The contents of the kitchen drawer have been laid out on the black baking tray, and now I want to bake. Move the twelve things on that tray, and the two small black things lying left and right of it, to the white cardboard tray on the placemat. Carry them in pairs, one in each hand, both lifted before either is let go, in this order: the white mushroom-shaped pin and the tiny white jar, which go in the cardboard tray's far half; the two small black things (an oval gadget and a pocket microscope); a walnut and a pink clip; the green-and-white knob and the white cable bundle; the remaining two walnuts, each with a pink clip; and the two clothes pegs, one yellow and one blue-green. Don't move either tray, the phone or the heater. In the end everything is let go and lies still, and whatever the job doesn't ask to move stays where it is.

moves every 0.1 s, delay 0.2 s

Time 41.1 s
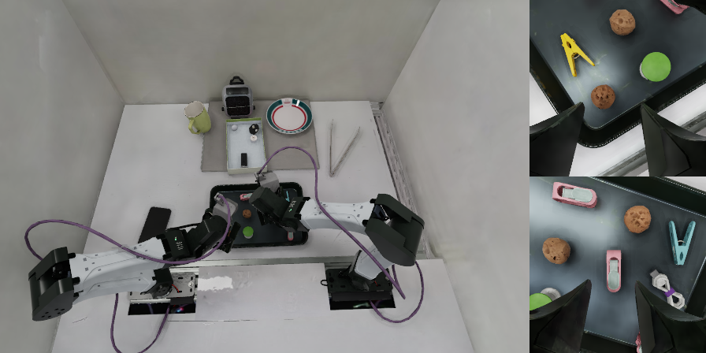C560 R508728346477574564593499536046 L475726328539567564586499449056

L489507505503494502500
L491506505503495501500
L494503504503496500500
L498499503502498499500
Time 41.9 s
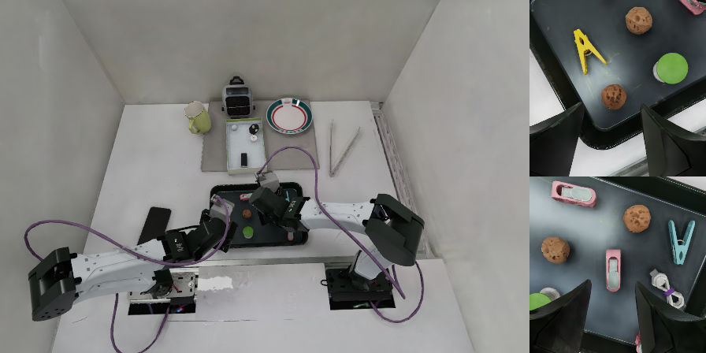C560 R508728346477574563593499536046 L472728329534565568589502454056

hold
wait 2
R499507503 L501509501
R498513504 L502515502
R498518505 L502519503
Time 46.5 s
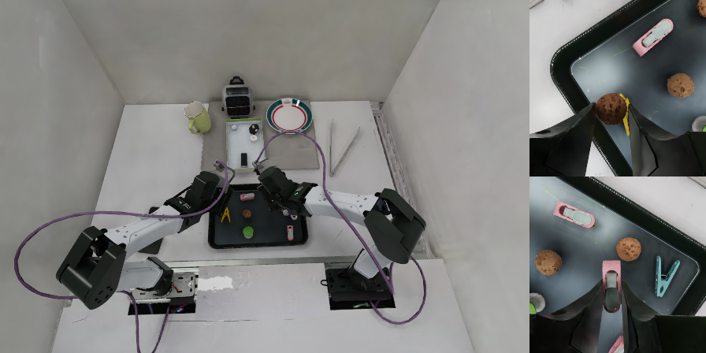C560 R508725356465575556584498554017 L470727356536571561586501448031

R491492514501490502490 L518478552506515495490
R491492514501490502490 L517479552506514495490
R490491515501490502490 L517480551506514496490
R489490515502490503490 L517481550505513496490
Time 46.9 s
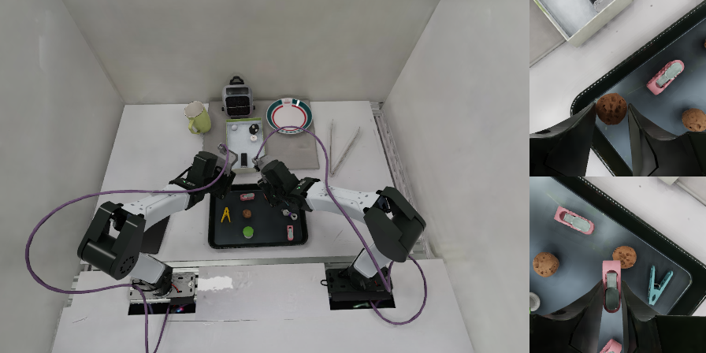C560 R508724359461575553580499560017 L472725371542570558581500442031

R488490518501489503490 L517482549505513496490
R489490521501487502490 L515483548503513497490
R487489531501481502490 L514486545502513498490
R487489538501475502490 L514487543501513498490
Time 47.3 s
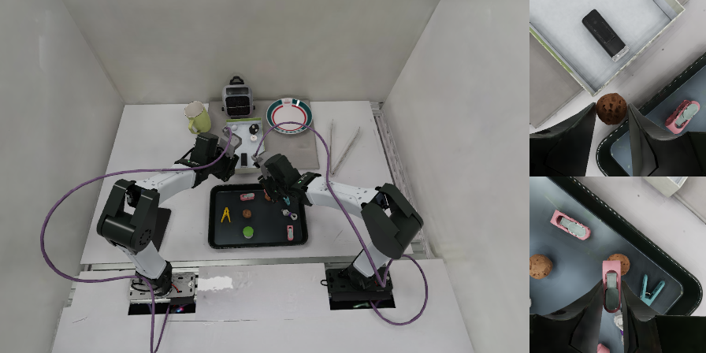C560 R508724363458576550575499566017 L475723387548567557576500436031

R485489541501470502490 L515488541501512498490
R484491540500467502490 L515489540500512498490
R480491536500465502490 L515489540500512498490
R479492532499464501490 L514489540499512498490
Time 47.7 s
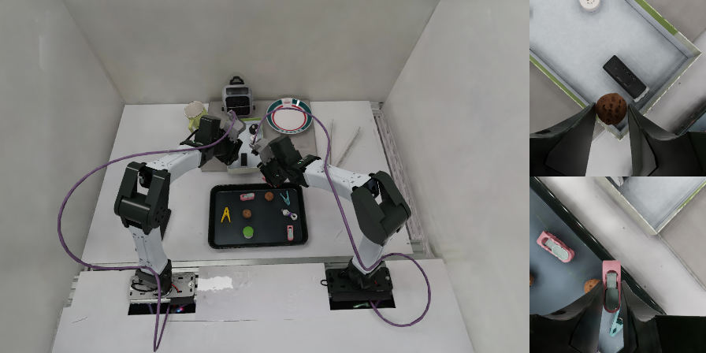C560 R507722376449575542563498578017 L478722402552566554571501430031

R478493530498464501490 L514490538499512498490
R479494527497464501490 L513491537499512498490
R480495525497465501490 L513492536498511498490
R481497522496466500490 L513493535498510499490
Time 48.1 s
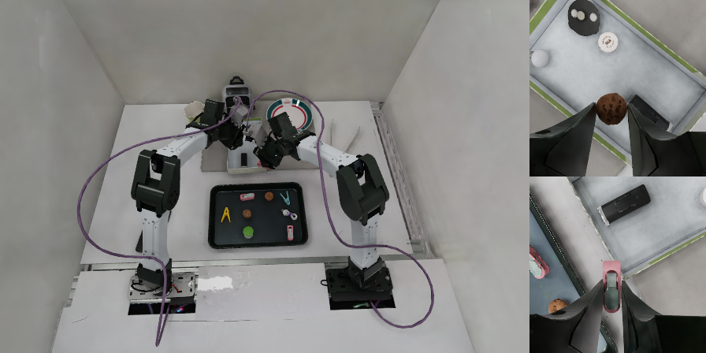C560 R502721391439575527538497593017 L482721417556565551566501425031

R482500520495475500490 L512496530497508499490
R483503519494483501490 L510500523497507499490
R491506503492490500490 L506501509496506499490
R495515496492494500490 L503510502496505499490
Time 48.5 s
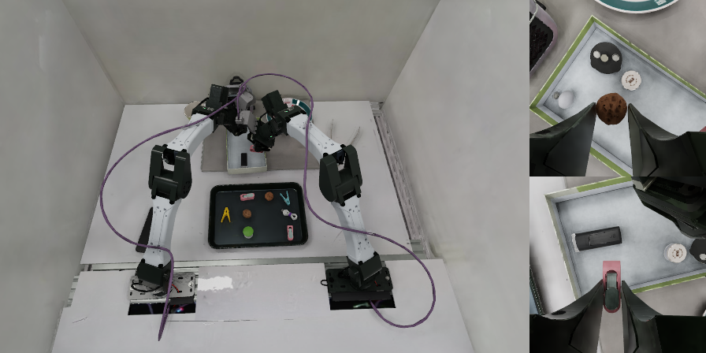C560 R495719406434574513512493599017 L486720432559564549562502422031

R499521490491496500490 L502515499496504498490
R497520494494497501490 L503515502498504498490
R495520497495497503490 L503514503500504497490
R495517497497498503490 L503509504501504497490
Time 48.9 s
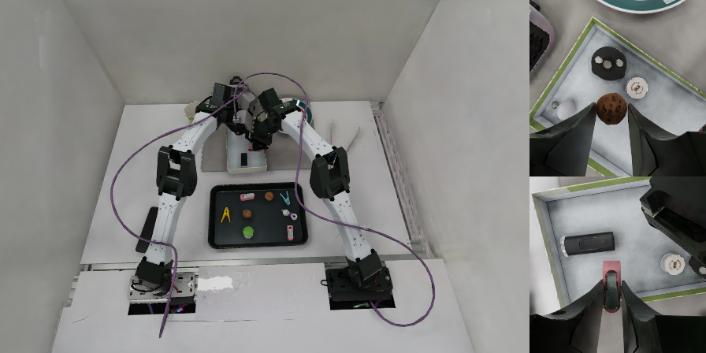C560 R494724408436576507507497600017 L487726434559567545561500421031

R495512498498498504490 L503502504503504496490
R495511498498498504490 L503501503503504496490
R495506498499498504490 L503505502502504496490
R494505499500498505490 L502506500501503497490
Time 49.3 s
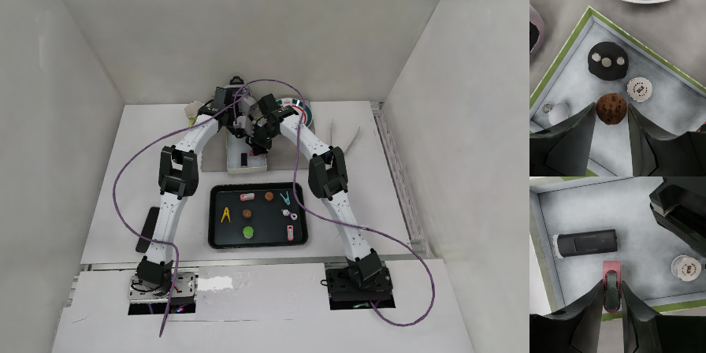C560 R494731408437577505507500600017 L487731435558568544561499421031

R495508497499498504490 L503504501502503497490
R495505497499498504490 L502506500502503497490
R494496500500498505490 L503503500502503497490
R495496499500498504490 L503498501502503497490
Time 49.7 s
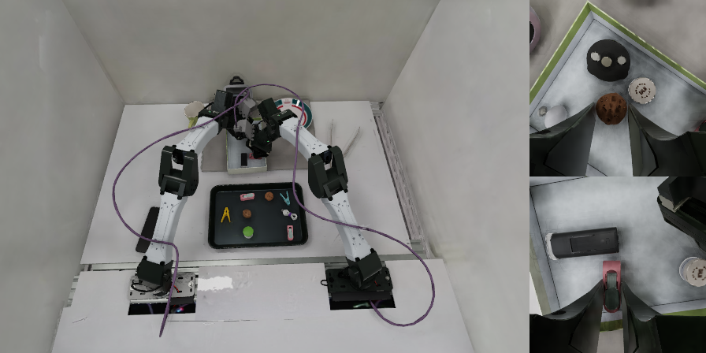C560 R494735408437577504507500600017 L487734435559568545561499421031

R495496497499498504490 L503492503502503497490
R496496497499499504490 L503492502502503497490
R496496496498499503490 L503492501502503497490
R496495496498499503490 L503492501502503497490
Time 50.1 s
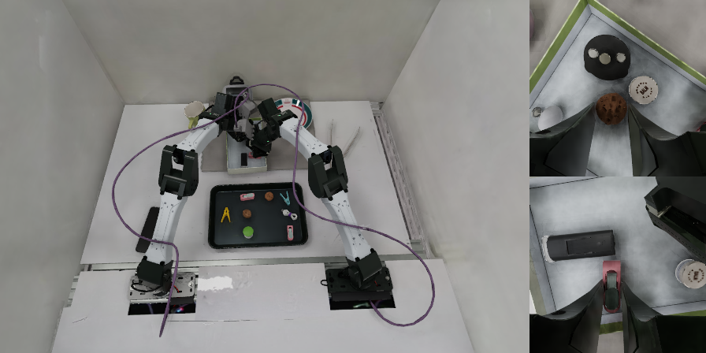C560 R494735408436577505506499600017 L487736434559568545561499421031

R497495496 L503493501502503497490
R497495496 L502493501501503498490
R497496496 L501494501
R498496497 L501495501
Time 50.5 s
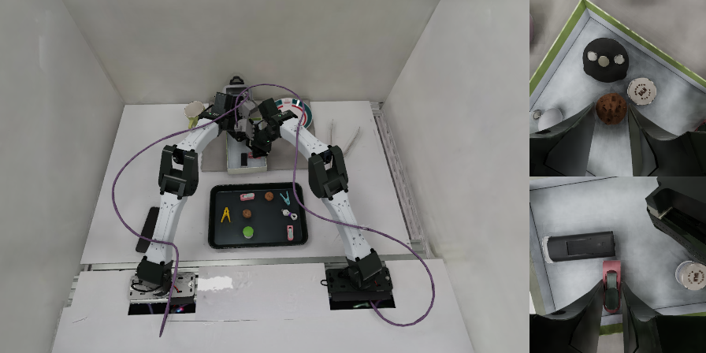C560 R493735408435576504506499600017 L488735435560566544560499420031

R499497498 L501496501
R500497499 L501497500
R500497500
R499497500 L499503498
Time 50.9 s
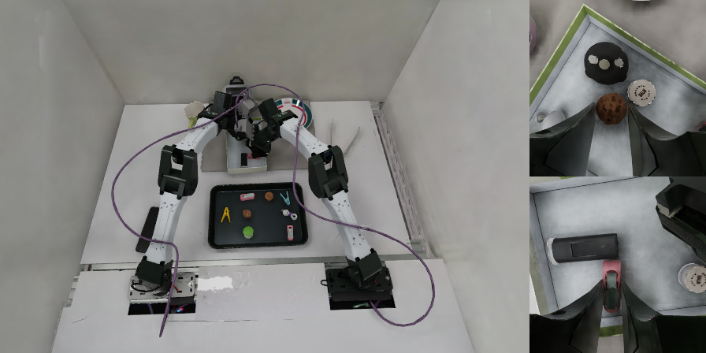C560 R493735408434575503505501600017 L488734435562565544558499419031

R499497501 L499504498
R499497502 L499503499
R500497502 L500502499
R500497502 L500502500
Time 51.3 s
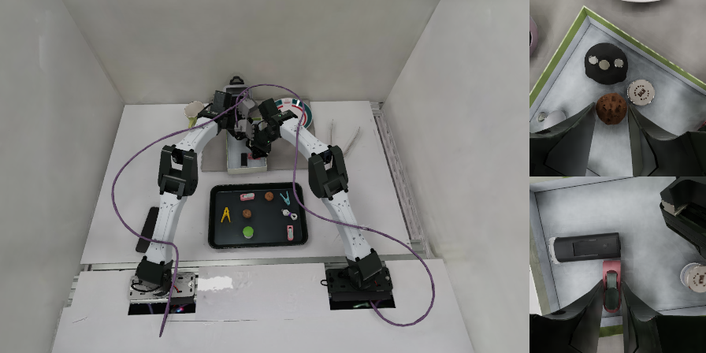C560 R493735407434575503505501600017 L488733435562565544558499419031

R499497502 L500502500
R499497502 L500502500
R499497502
R500497502
hold
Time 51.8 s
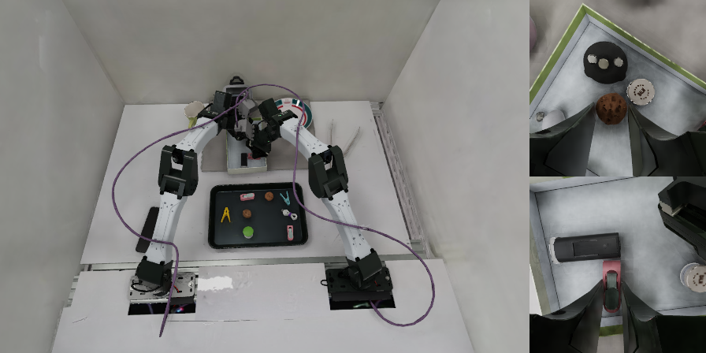C560 R493735407434575503505501600017 L488734435562566543558498419031

hold
hold
R500499500500500500531 L500500500501500500514
R500500500500500500531 L500500500501500500510
R500500500500500500528 L500500500500500500509
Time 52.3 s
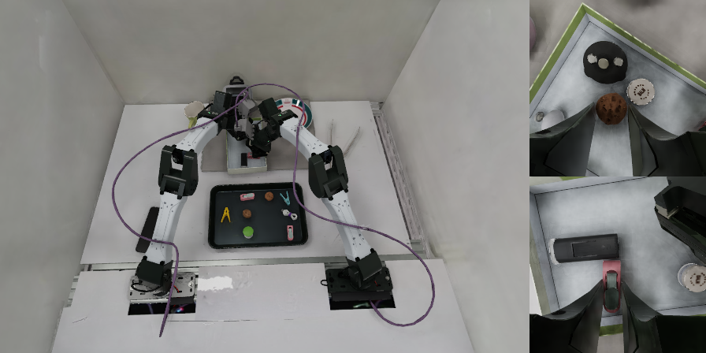C560 R493735408434575503505501600018 L488734435562566543558498419031

hold
hold
hold
hold
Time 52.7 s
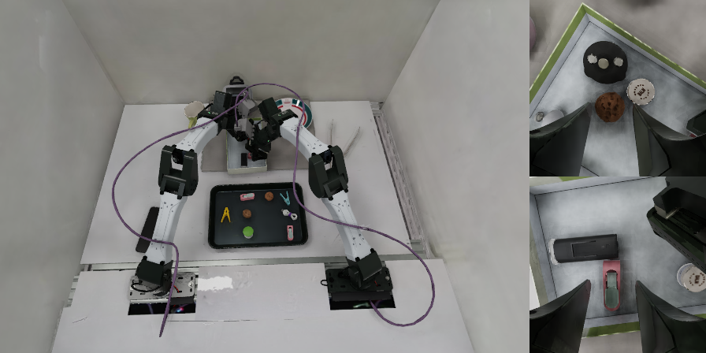C560 R493734408434575503505500600047 L488734435562566543558498419041

R500486499 L500485500
R500471499 L500471500
R500458495 L500457496501499500500
R501456490500501501500 L501450491501498500500
R505466477497503501500 L499459483499497500500
R507466471496505502500 L500457480499496500500
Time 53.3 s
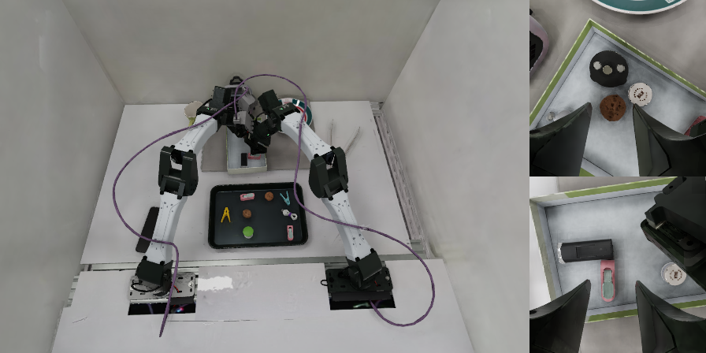C560 R492724409432573506506497600047 L488728436562565544558499419041

R508465467498506504500 L502450475500495500500
R505463470502507507500 L504447471501494500500
R507477468503507507500 L504454462500493500500
R509489467504506508500 L507462456501492499500
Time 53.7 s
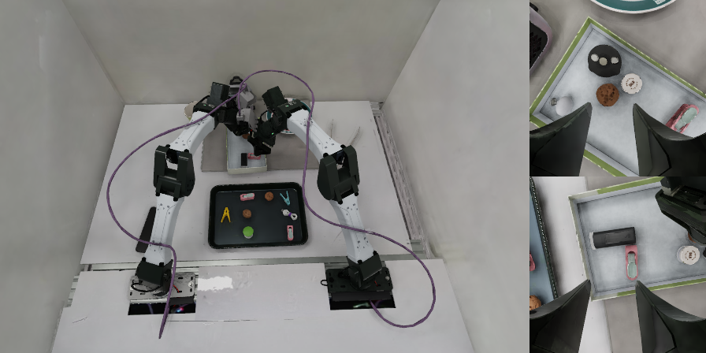C560 R496714400432573505511503599047 L487721431560566545560499420041

R512501468504506508500 L507473454502492499500
R514507470504506508500 L506479457504491498500
R514507472505507508500 L505484461505491498500
R515506474506507509500 L504486463505490497500
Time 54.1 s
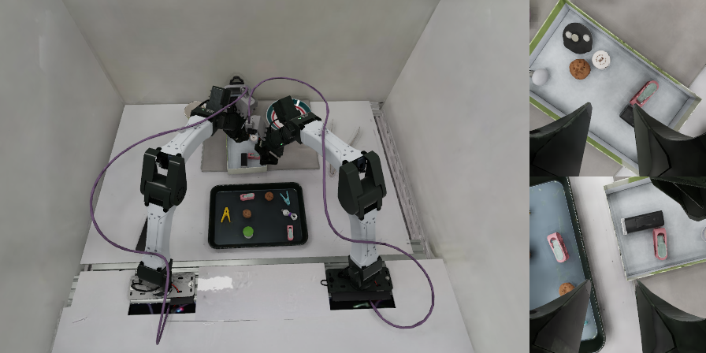C560 R502711386430571510517503598047 L487715416557569545564497423041

R516505474506507509500 L505486464506490497500
R517505474506507509500 L505486463506490497500
R517506474506507508500 L505486463506490497500
R519507474506507508500 L505486463506490497500
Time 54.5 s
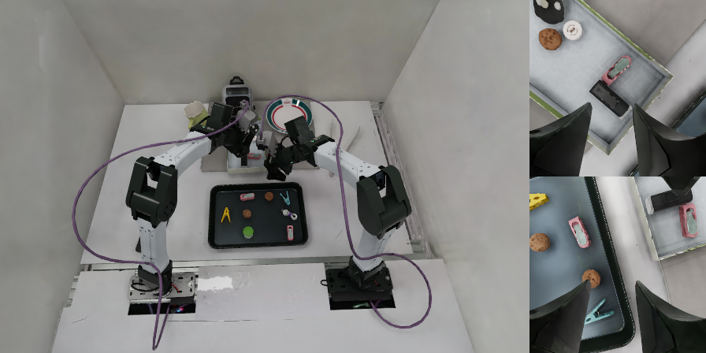C560 R508713375427567515523503597047 L488716403554569547567497426041

R521508474505507508500 L504488463506490497500
R522509474505508508500 L503491462505490497500
R518508479504507506500 L502492461505489497500
R513508484504505505500 L502493462504489497500
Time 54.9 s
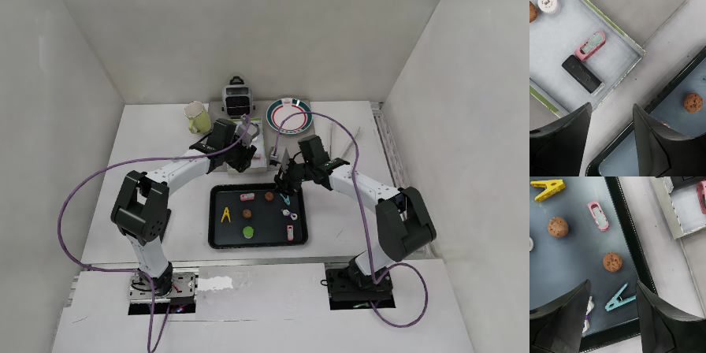C560 R516715362424561522529501596047 L489716387551569552572499430041

R508506493503504504500 L502494462504489497500
R507509495502503503500 L502495462504489497500
R507510495501503502500 L500497461504488498500
R507511494501503502500 L499498461504488498500
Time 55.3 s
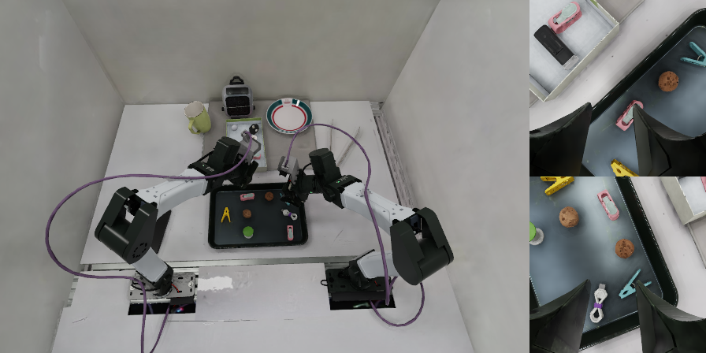C560 R520715356422557527533500594047 L490717373549568555575499434041

R507510493501503502500 L499498461504488498500
R508511494501503502500 L498499462503487497500
R508511494501503501500 L497500462503487497500
R508511494501503501500 L496501462502486498500
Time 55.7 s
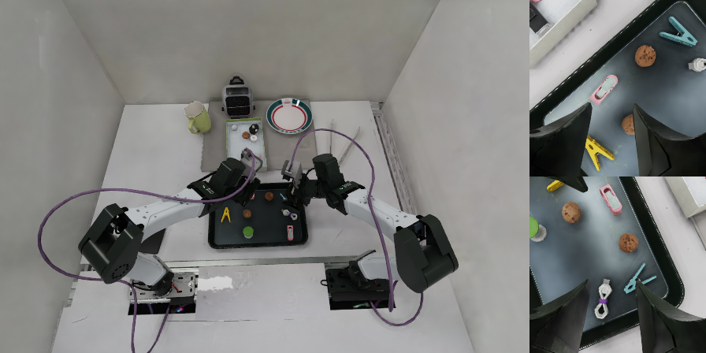C560 R521716353422555529535500594047 L491718359546567558578501437041

R507512494 L495503461502486498500
R508512494501503501500 L494505461502486499500
R506512497 L490507474501487500500
R506512497 L488510478501487501500
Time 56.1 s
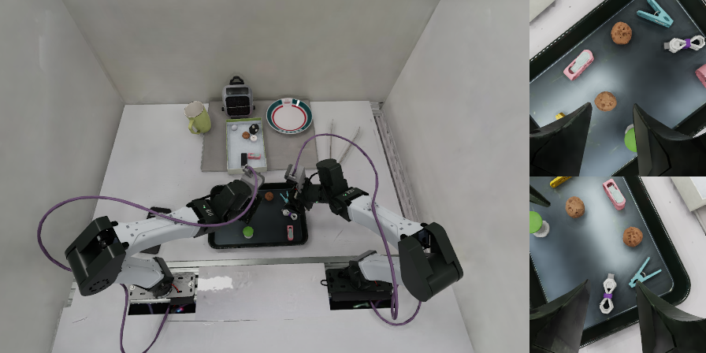C560 R523717351421554531536500593047 L493718345545565561581500441041

R505511498 L487511482501487501500
R506512497501503501500 L487513479501488501500
R506511498 L489510483501491501500
R506515498501503501500 L488510491501490501500
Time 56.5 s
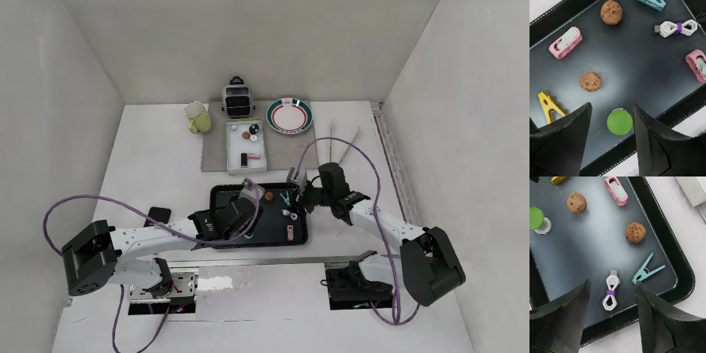C560 R524718349421553531537500593047 L494720338542565564584500445041

R506516498501503501500 L489510496502491501500
R506519497501503501500 L489512496502491501500
R506518497501503501500 L490514495502493501500
R505514499502503501500 L492512496502493501500
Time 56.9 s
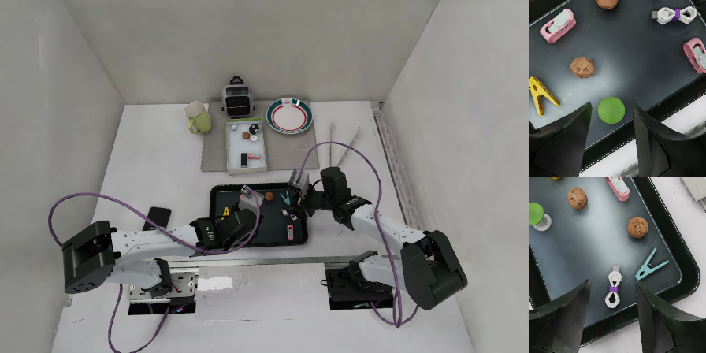C560 R525721347421552533538500592047 L493723332539565565586500448041

R505513500502503501500 L493511498502493500500
R505513500502504501500 L494510498502493500500
R505513500502504501500 L494510498502494500500
R505511501501503500500 L494508500502494500500
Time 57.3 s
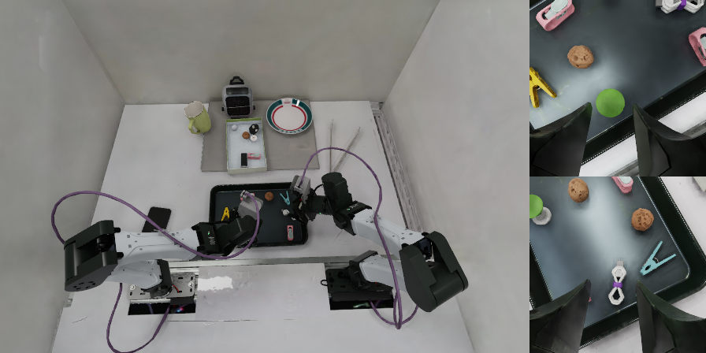C560 R526724345421551533539501592047 L492725330537566566587501450041

R504509503502503500500 L495505501503495500500
R504507504502503499500 L495503503503495500500
R504507503 L494503503503495501500
R504509502 L494504503502495501500
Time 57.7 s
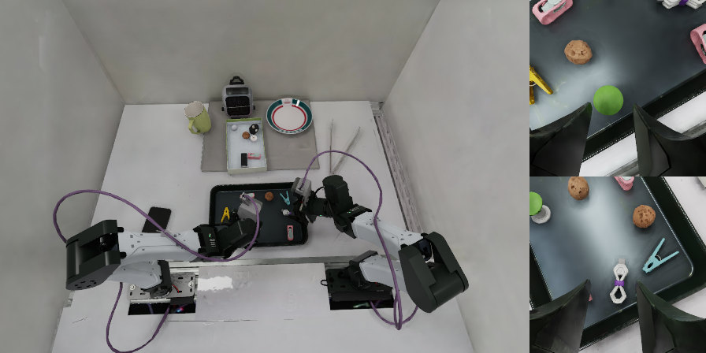C560 R526725345420550534540501592047 L492727329537566566587500451041

R504509502 L493504502502496501500
R504509502 L494503502502496501500
R503506502 L496502501502498501500
R502504502
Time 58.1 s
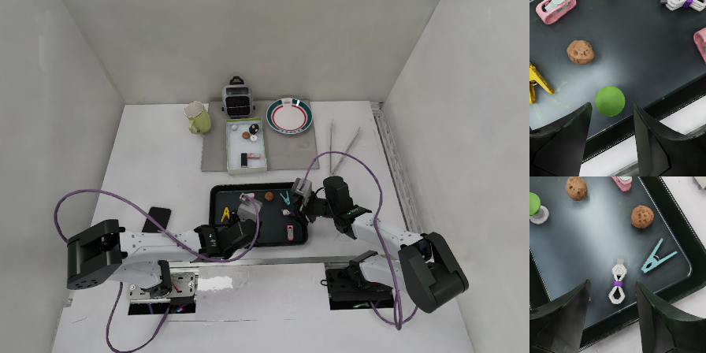C560 R527726345421549536541500591047 L491728329535565568588501453041

R501503501
R501503500
R501502499
hold
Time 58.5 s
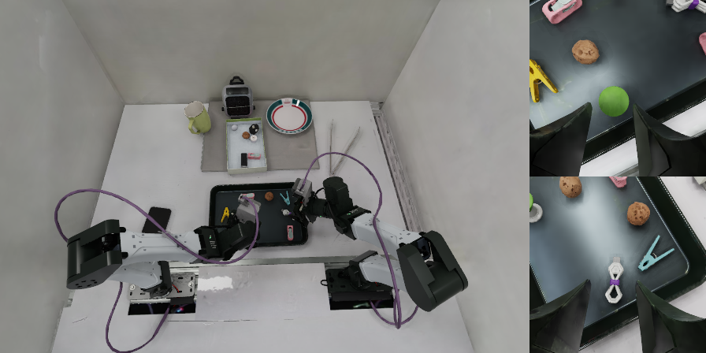C560 R527727346422550537542499591047 L491728330534564569589502455041

hold
hold
R500500499499499501489 L500500499499500500523
R500500499499499501489 L500500500499500500523
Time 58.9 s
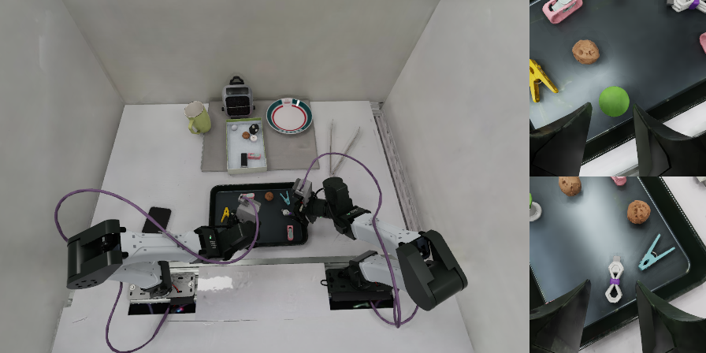C560 R527727346422550537542499591047 L491728330533564569589502455041

R499500499499499501492 L500500499499500500517
R498500498
R498500497
R498499498
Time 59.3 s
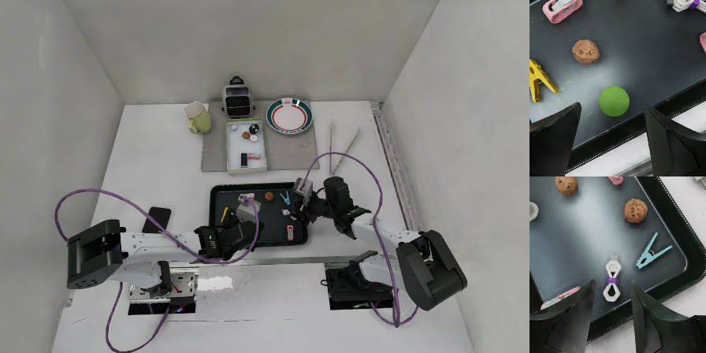C560 R528727346422550538543499590036 L491728330533564569589502455063

R498499498
R497507500 L501506501
R497514501 L502510502
R496519502 L503513503
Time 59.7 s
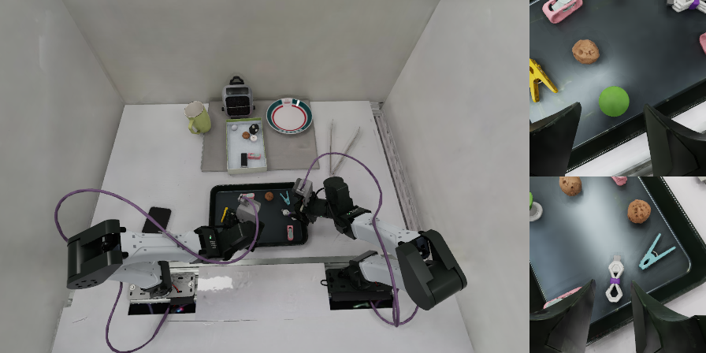C560 R528727346421550537542500591036 L491728330533564569589502455063

R497512503 L503509502
R496505506504501501500 L504507503
R495501508505501502500 L504504504501501497500
R495504506504501501500 L504505504
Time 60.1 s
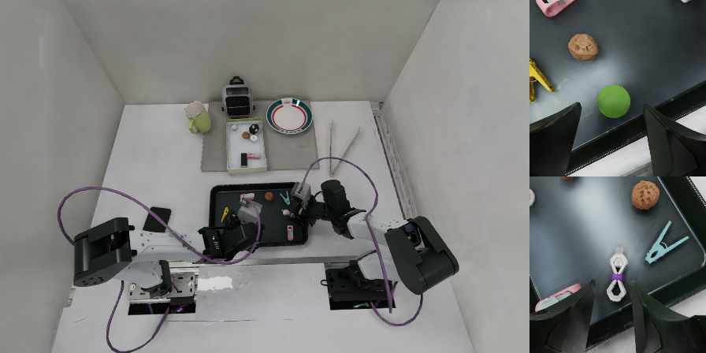C560 R528734345422552535542503591036 L491731330532565569589504455063

R496507504 L503507504
R496506504 L503506505
R496506505503501500500 L503505505
R497505505503501500500 L502504505
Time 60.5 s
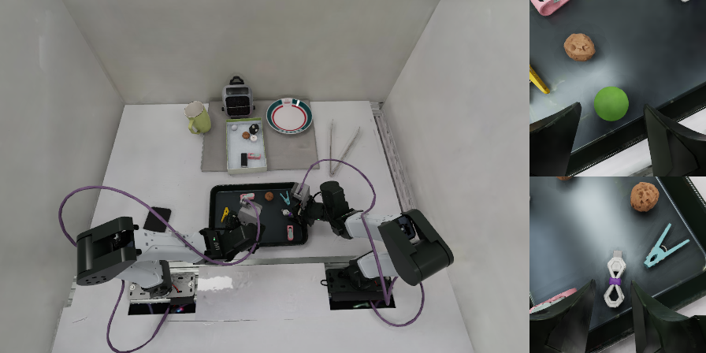C560 R527736346422551535542502591036 L491733330533565569589503455063

R497502505503501500500 L502502504
R498499505503501500500 L502501503
R498498504503501500500 L501501503
R499499503 L501501503
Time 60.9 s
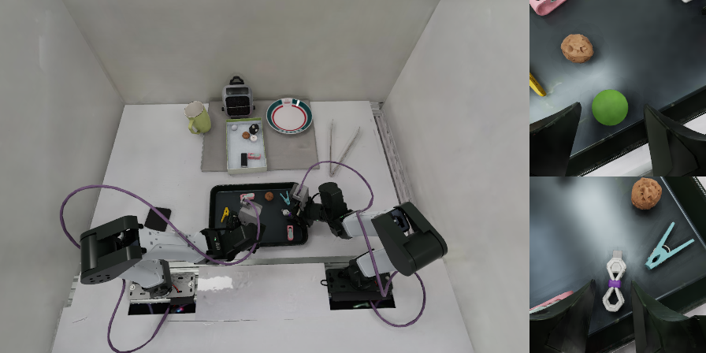C560 R526738346421551535542502591036 L492734330533565569589502455063

R499499503 L500501502
hold
hold
R501501501
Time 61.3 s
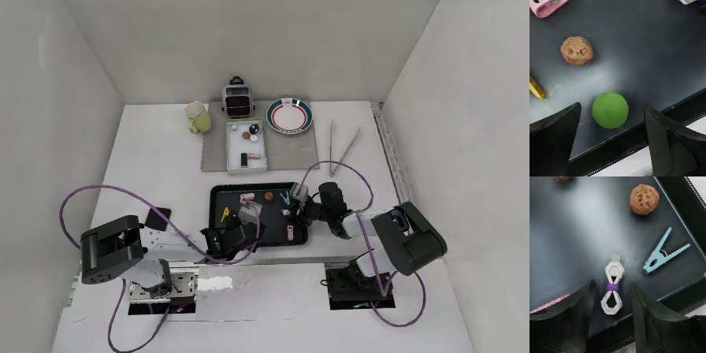C560 R526737347421550536541500591036 L492735331534564569589501455063

hold
hold
hold
hold
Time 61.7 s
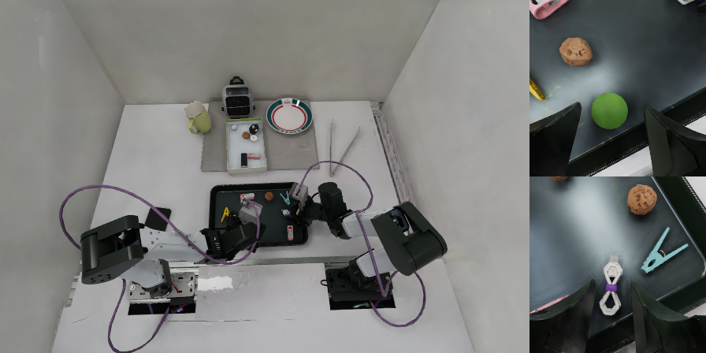C560 R526737347422550537542499591036 L492735331534564569589502454063

hold
R500500500500500500464 L500500500500500500460
R500500500500500500464 L500500500500500500460
R500500500500500500477 L500500500500500500465
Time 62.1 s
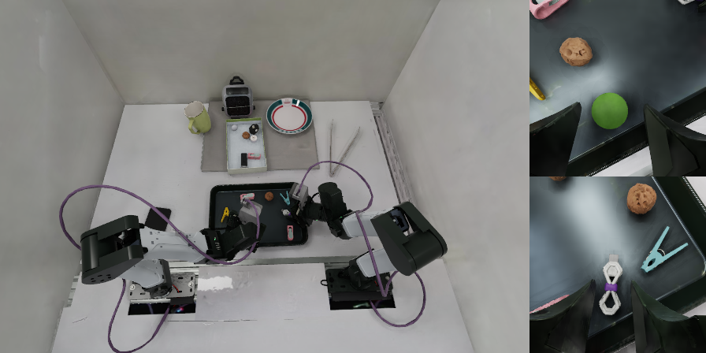C560 R526737347422550537543500590030 L492735331534564569589502454058

R501501499499500500489 L500500500500500500484
R501501499499500500489 L500500500500500500484
R501501499499500500489 L500500500500500500484
R501487499 L500485501
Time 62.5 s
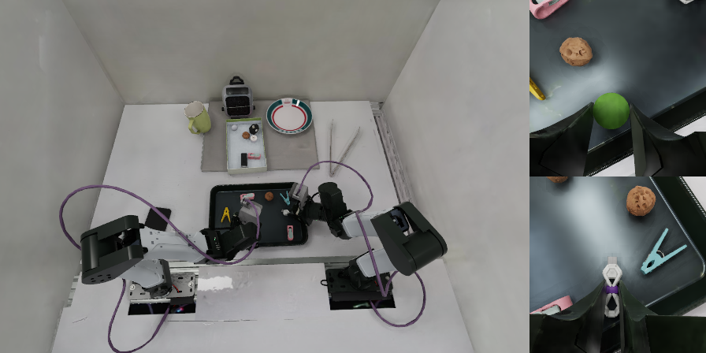C560 R526737347422550537543499591012 L492735331534564569589502454034

R501472500 L500470501
R498461507499507500490 L499458508500502500490
R493453518501514500490 L502449516500504499490
R490465526500520500490 L500458527500507500490
R491479528498523499490 L497472532499510502490
